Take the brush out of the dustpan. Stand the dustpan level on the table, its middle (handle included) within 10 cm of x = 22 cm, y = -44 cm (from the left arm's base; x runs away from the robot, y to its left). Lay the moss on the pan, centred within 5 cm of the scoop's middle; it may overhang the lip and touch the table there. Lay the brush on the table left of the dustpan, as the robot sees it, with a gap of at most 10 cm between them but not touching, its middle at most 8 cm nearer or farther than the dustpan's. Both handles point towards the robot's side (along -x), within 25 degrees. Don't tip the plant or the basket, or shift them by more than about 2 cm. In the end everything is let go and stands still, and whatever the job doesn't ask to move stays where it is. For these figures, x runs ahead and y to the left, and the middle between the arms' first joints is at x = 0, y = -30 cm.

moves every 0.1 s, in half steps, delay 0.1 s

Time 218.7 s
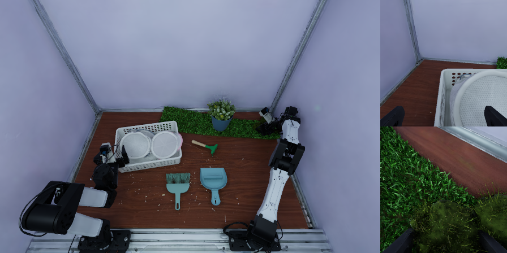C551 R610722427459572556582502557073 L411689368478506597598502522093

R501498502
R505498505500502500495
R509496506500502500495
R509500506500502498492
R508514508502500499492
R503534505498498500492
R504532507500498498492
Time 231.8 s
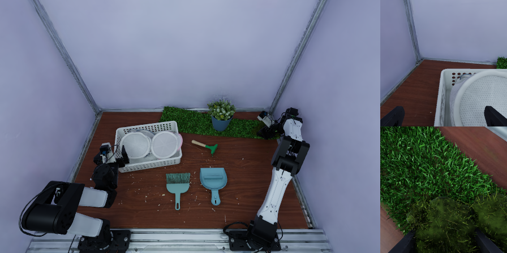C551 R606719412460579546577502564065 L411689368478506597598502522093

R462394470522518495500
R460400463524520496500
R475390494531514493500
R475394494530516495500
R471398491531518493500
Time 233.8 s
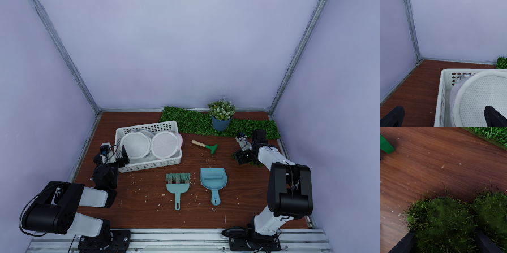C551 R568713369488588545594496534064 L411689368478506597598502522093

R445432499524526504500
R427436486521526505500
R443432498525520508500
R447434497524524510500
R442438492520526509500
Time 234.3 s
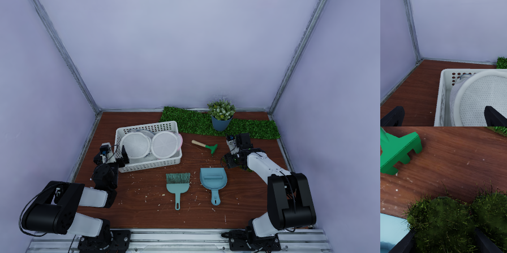C551 R558712364496589546597492525064 L411689368478506597598502522093

R424440481518526509500
R440440492520522511500
R447442491520526511500
R441442488519530513500
R423442479519530513500
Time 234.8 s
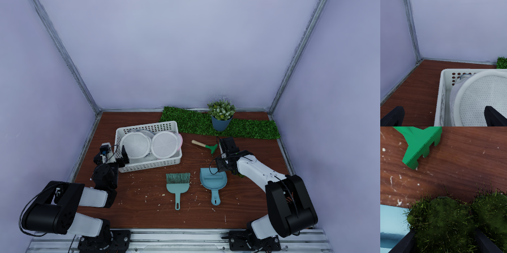C551 R546712356504590544598487516064 L411689368478506597598502522093

R436438493521524515500
R438442499521528515500
R435452498519530517500
R426460492517530516500
R439478497516524518500
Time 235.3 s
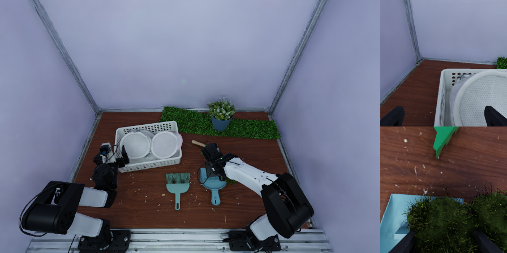C551 R534712349511590543598484508064 L411689368478506597598502522093

R461490509518520519500
R477496519520516519500
R478500521520512519500
R475496525519508521500
R471482528519506521500
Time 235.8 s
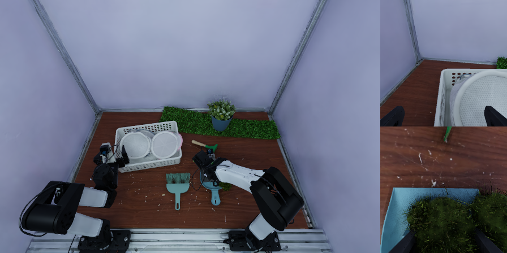C551 R532718348515589543599483500064 L411689368478506597598502522093

R474486522516504520500
R475484519516504520500
R475486517514502520500
R476488515512502517500
R476492513510502517500
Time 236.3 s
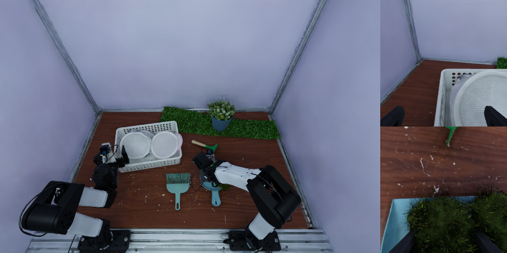C551 R532721349514588546599485499064 L411689368478506597598502522093

R479496509508502516500
R480494505506502516500
R481492502504500516500
R484492498502500515500
R484492498502500515500
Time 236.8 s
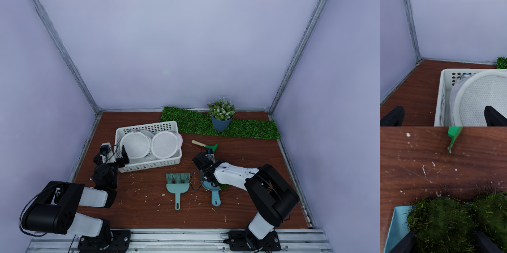C551 R531721351513586549599486498064 L411689368478506597598502522093

R484492496502500515500
R484490496501500513500
R485490494501500513500
R487490495500500510500
R486490497500498508500
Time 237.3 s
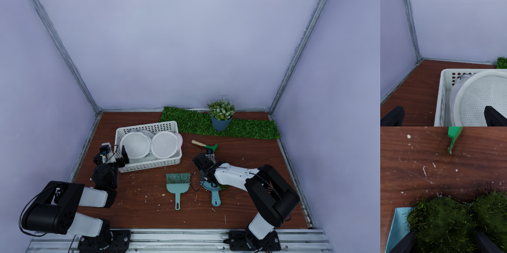C551 R530722350511586549599489497064 L411689368478506597598502522093

R490490500501498506500
R493490504
R496488507
R498490508
R498490510
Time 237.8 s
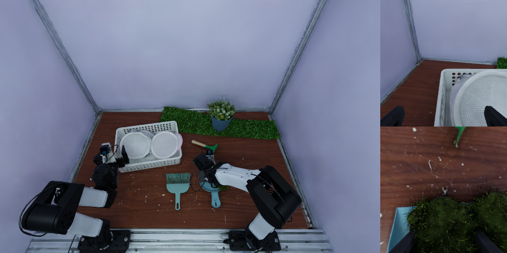C551 R529722349508588547600492499064 L411689368478506597598502522093

R498490510
R498490510
R498492510
R498492510
R500492510
R500492508
R498492508
R498494508
R498494508
R497496505
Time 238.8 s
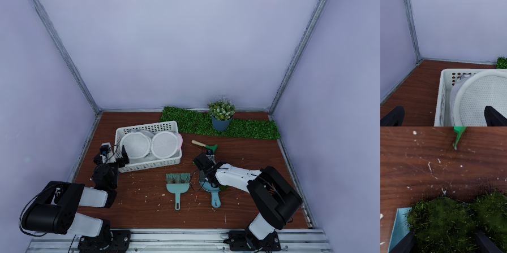C551 R529721350509587548600491498064 L411689368478506597598502522093

R497498505
hold
hold
hold
hold
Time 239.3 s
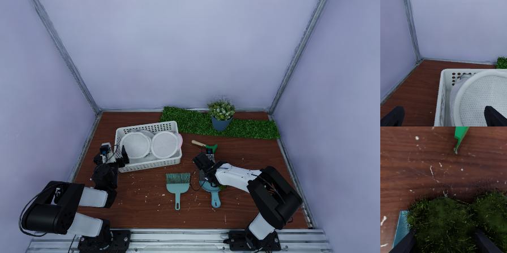C551 R529720350508587549600492498064 L411689368478506597598502522093

hold
R500502498500500500515
R502502499500500500515
R502502499500500500509
R503502497
R503502497
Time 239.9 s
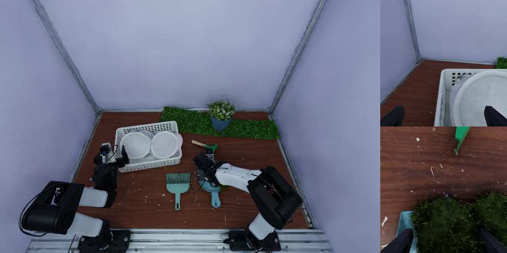C551 R529720351508586550600492498078 L411689368478506597598502522093

R503502497
R502472499
R502442500
R501412494
R503396486
R510396459495500495500
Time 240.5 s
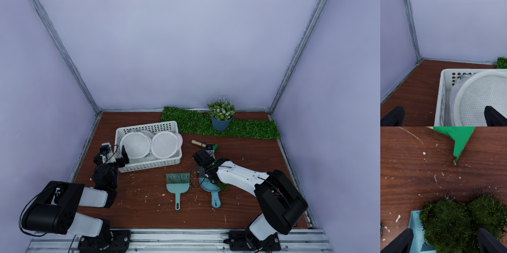C551 R527708352505585553600495498078 L411689368478506597598502522093

R514400435492500492500
R516438442490502491500
R521474458488504491500
R523506475488506491500
R516512483490504491500
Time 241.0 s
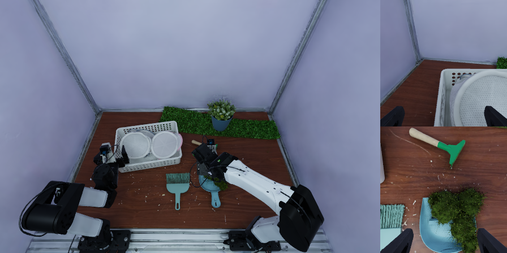C551 R528694345506585552600494499078 L411689368478506597598502522093

R508508492493502494500
R505506495495502497500
R502504499
hold
hold
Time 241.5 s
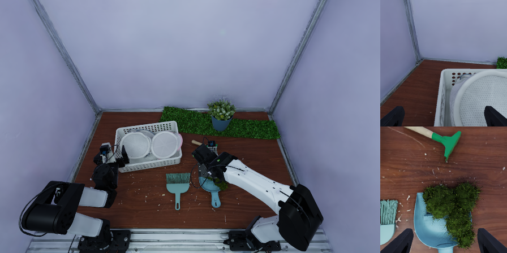C551 R529695344508587549600492498078 L411689368478506597598502522093

hold
hold
hold
hold
hold
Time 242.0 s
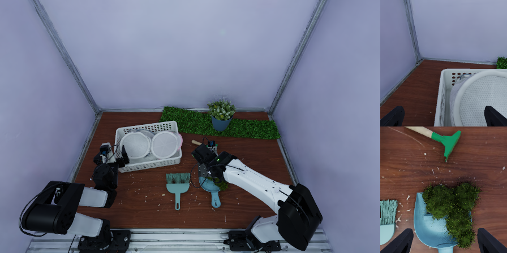C551 R529695344509587549600491498078 L411689368478506597598502522093

hold
hold
hold
hold
hold
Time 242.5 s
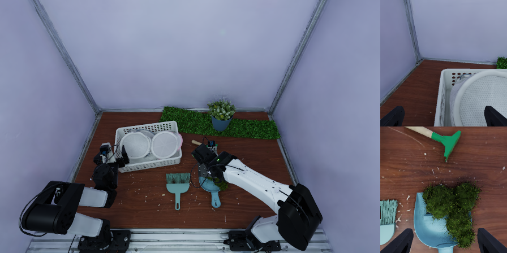C551 R529695344509587549600491498078 L411689368478506597598502522093

hold
hold
hold
hold
hold
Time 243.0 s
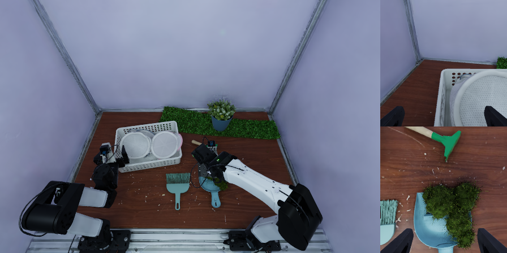C551 R529695344509587549600491498078 L411689368478506597598502522093

done
